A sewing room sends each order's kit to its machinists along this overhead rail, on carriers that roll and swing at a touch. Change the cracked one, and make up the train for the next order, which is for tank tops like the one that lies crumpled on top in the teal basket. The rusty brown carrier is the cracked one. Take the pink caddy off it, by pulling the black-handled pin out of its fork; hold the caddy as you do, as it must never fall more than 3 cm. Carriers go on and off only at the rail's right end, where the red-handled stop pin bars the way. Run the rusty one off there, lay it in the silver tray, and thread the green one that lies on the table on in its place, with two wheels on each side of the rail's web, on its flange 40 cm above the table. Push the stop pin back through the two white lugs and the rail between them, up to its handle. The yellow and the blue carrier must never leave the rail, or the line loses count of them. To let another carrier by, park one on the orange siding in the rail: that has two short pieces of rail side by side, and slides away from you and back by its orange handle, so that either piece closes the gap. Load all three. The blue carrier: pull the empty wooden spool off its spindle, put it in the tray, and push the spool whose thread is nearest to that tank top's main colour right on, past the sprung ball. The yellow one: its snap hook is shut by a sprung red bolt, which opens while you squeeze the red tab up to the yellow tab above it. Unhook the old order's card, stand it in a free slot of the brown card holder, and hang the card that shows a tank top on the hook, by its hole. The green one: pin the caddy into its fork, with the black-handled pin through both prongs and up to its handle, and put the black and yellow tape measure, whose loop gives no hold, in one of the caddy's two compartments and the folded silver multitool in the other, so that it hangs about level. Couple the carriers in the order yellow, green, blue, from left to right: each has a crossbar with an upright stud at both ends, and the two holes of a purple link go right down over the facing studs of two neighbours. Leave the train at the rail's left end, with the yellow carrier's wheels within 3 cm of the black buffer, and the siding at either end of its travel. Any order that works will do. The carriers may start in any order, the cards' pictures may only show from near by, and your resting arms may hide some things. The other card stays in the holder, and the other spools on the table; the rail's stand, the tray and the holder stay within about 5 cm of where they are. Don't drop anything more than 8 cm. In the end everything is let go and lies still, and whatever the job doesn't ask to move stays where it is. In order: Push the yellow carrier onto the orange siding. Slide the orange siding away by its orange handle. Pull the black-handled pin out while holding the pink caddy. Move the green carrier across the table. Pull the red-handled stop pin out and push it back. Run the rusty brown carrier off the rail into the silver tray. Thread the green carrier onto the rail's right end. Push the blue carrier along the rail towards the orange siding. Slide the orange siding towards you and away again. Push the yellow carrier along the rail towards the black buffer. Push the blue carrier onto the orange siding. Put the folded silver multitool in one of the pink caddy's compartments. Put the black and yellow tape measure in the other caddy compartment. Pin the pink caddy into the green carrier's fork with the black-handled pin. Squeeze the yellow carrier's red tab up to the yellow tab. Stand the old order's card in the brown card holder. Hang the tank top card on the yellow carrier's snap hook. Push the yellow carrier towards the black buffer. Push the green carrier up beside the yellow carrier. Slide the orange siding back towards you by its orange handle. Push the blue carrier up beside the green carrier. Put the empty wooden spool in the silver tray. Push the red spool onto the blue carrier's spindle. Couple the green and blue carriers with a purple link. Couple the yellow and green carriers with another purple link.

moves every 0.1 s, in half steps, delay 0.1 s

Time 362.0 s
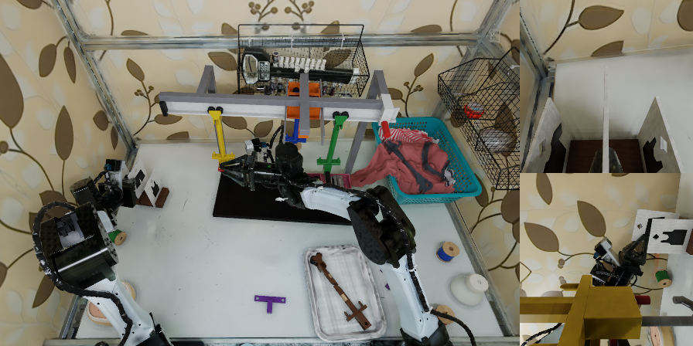C550 R463668392401499515499600500016 L392694404515538591599499484002

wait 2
L500502500
L500506500
L500510500
L500514500
L500514500
L501512502501502502499
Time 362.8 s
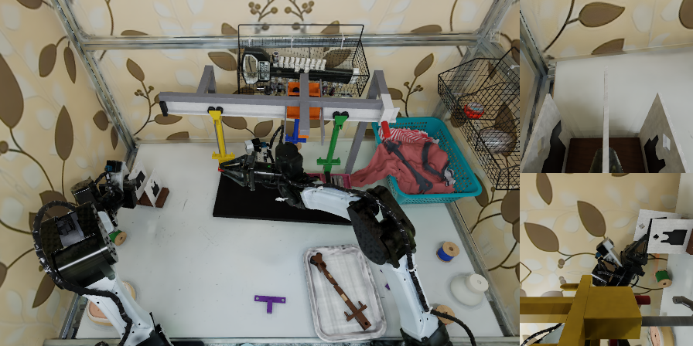C550 R463668392401499515499600500016 L392697404515538591599499484002

L501510502
L501510502
L500512500
L497512499499500498499
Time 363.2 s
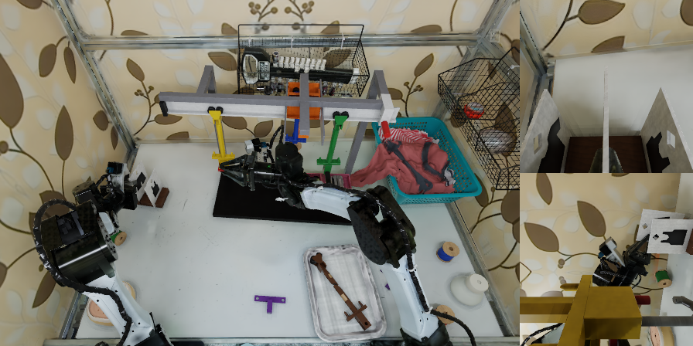C550 R463668392401499515499600500016 L392698404515538591599500484002

L498510501
L498510501
L500506500
hold
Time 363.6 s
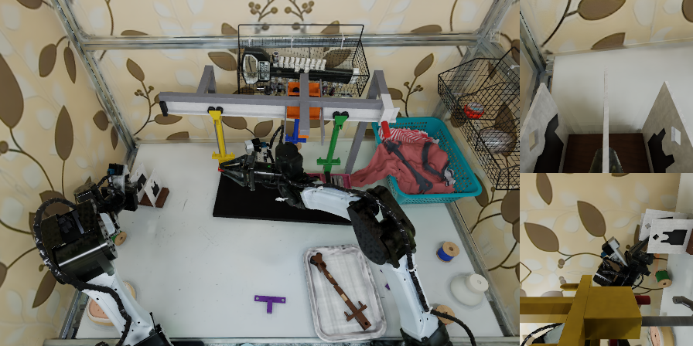C550 R463668392401499515499600500016 L392700404515538591599499484002

hold
hold
L499498498502500499514
L500500500502500499511
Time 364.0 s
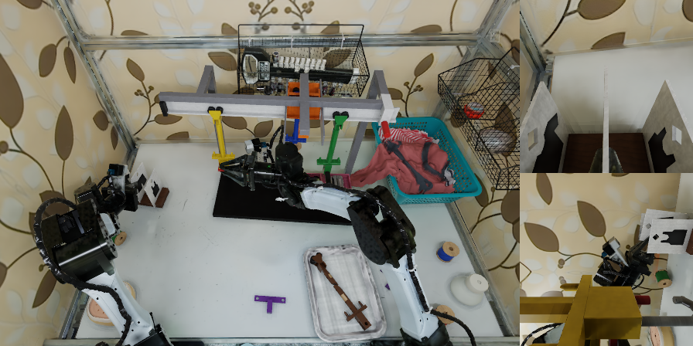C550 R463668392401499515499600500016 L392700404515538591599500484004

L500500500502500499508
hold
hold
hold
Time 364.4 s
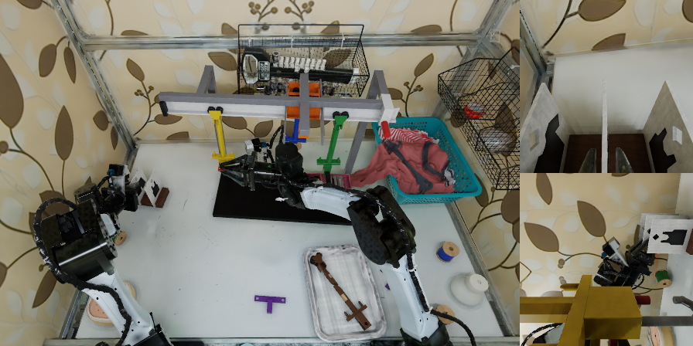C550 R463668392401499515499600500016 L392700404515538592599500484013

hold
hold
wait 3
L501498497499502498527
L502500495499502498527
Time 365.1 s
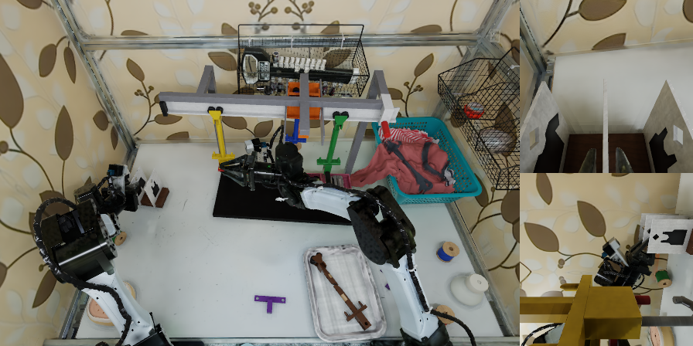C550 R463668392401499515499600500016 L392700404515538592599500484025

L499500480498502501516
L499500467
L497496457
L494482456503502505500
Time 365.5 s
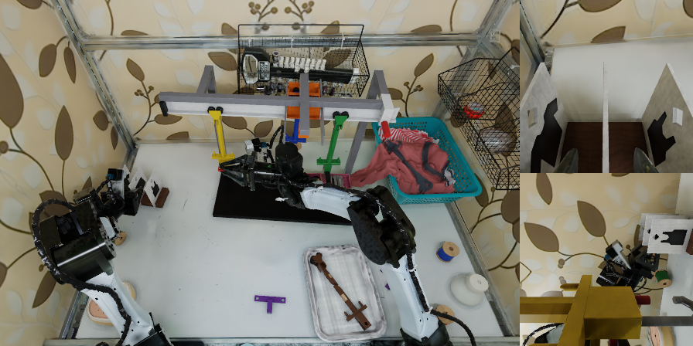C550 R463668392401499515499600500016 L391705399515541590599496485040

L499462443510504506500
L503452428513504509500
L535454439525504506516
L563454460538504504516
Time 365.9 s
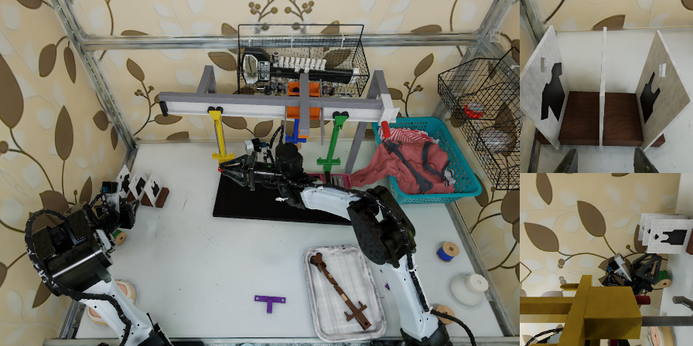C550 R463668392401499515499600500016 L391704387513539591599495487047

L570456484539506503509
L559450498540506505500
L528448511532502507500
L510458511523500507500
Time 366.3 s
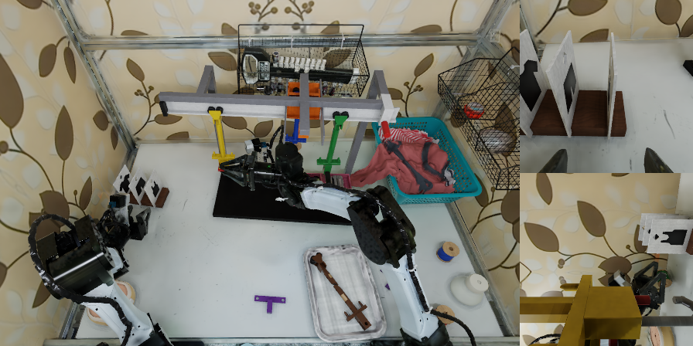C550 R463668392401499515499600500016 L401703383516526595599496485056

L502466513516500506500
L502476508509500505500
L503486507
L504490505
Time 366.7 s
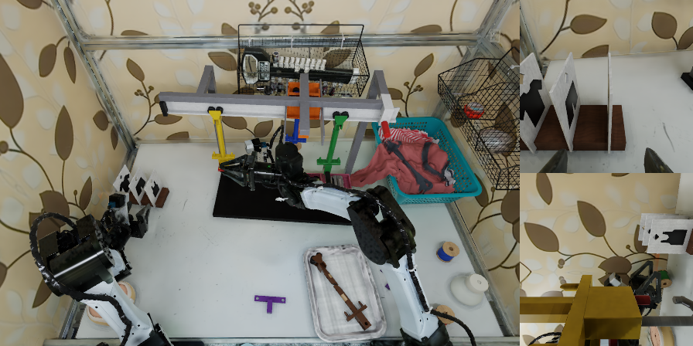C550 R463668392401499515499600500016 L401699384515521597599498485056

L503492505
L500492504
L497492504
L496492502
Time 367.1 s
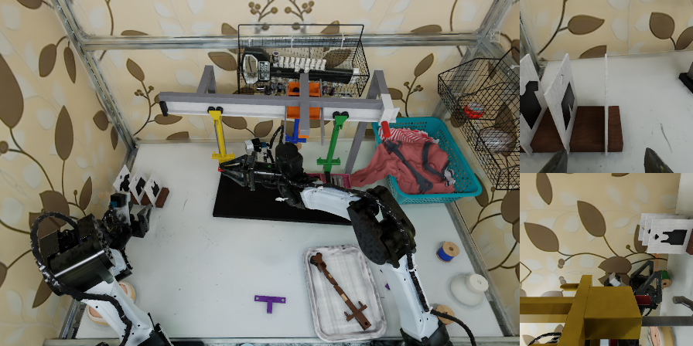C550 R463668392401499515499600500016 L401699384516521596599498484056

L496492502
L496492502
L496492502
L498494501
L498496501
hold
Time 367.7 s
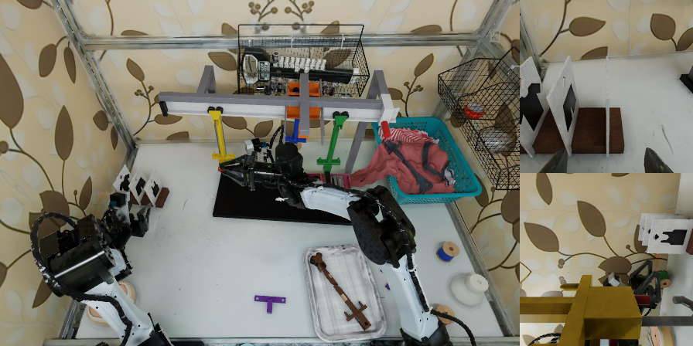C550 R463668392401499515499600500016 L401699385515521597599499485056

hold
L497494508503500501500
L494490516504500503500
L496492524
L500500527
L504512531
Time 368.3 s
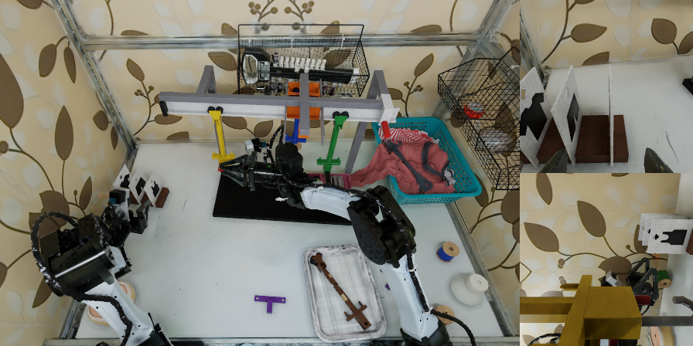C550 R463668392401499515499600500016 L401696388515518597599502484056

L505522533
L506528535496498495500
L504528536496498495500
L504526536
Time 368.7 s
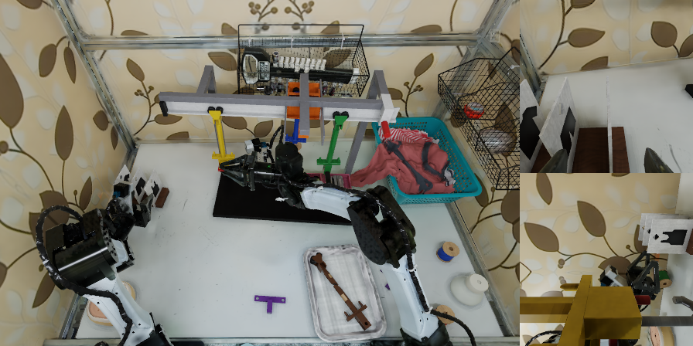C550 R463668392401499515499600500016 L402696393516518597599502484056

L502526537
L502528532496496495500
L502530528496496495500
L503532516495498494500
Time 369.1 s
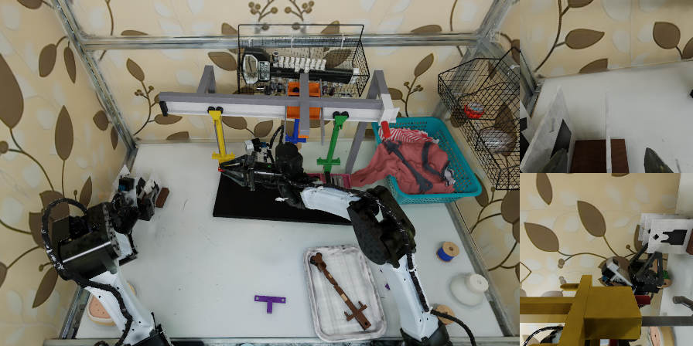C550 R463668392401499515499600500016 L404697399515518597599502484056

L503534507493498495500
L501530502494498496500
L501526502
L501526502
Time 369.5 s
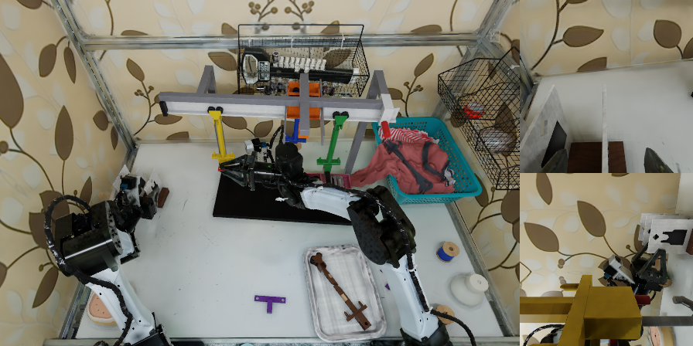C550 R463668392401499515499600500016 L404698399515519597599501484056

L500526500
L500526500
L500526500
L500520500
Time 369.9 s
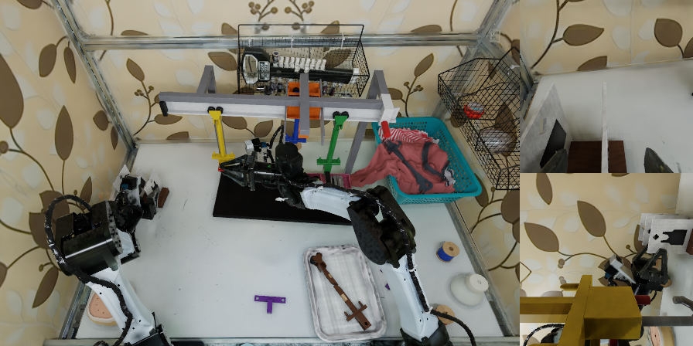C550 R463668392401499515499600500016 L404700399515520597599500484056

L500508500
hold
hold
hold
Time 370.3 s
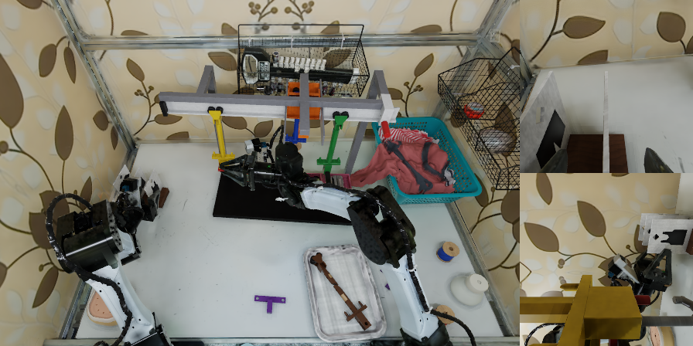C550 R463668392401499515499600500016 L404702399515521597599499485056

L501498502502500499460
L501500502500500500460
L500500500500500500462
L500502500500500500483
